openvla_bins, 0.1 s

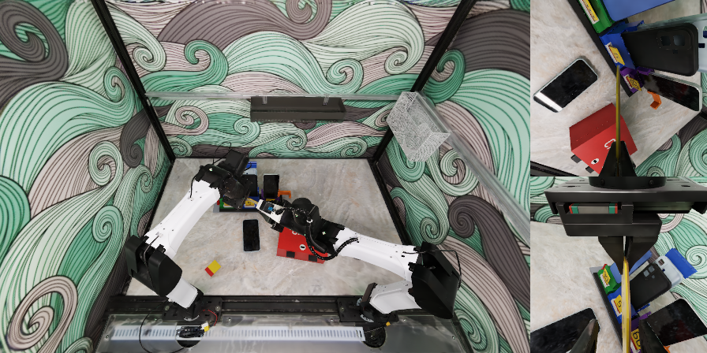R -5 110 758, -76 -25 60, 43 -88 18, 36. L -74 75 790, 23 30 93, 43 -88 18, 3. Camera 894, 1 -64 -77

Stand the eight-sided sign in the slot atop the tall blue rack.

127 128 128 128 127 127 96 128 128 128 128 128 128 0
